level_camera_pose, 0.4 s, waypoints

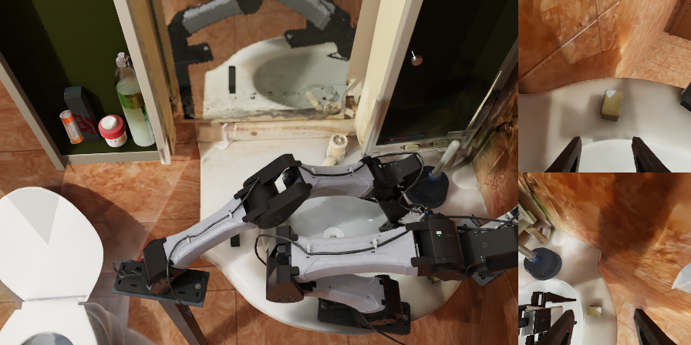R 419 800 309, 62 67 40, 54 0 -84, 58. L 370 1002 379, 54 51 -66, -77 0 -63, 49. Camera 1051, 0 87 50, 100 0 0
R605700327562567540554500416058 L593751345554551434423500437049

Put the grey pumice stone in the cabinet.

R605700327563567541555500416058 L600758333549548428419497442051
